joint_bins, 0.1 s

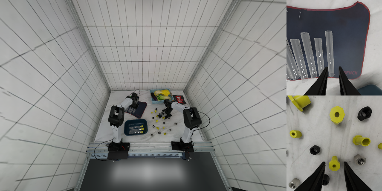R joints 22 108 71 -56 -14 -102, 293 -174 28, -13 23 -97, 89 46 -1, 44. L joints -18 114 85 -47 2 6, 406 166 63, 22 -11 -97, -41 -91 1, 24. Camera -126 69 923, 64 0 -76, -1 -100 0

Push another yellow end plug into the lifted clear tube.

128 128 128 128 128 128 119 128 128 129 127 128 128 65
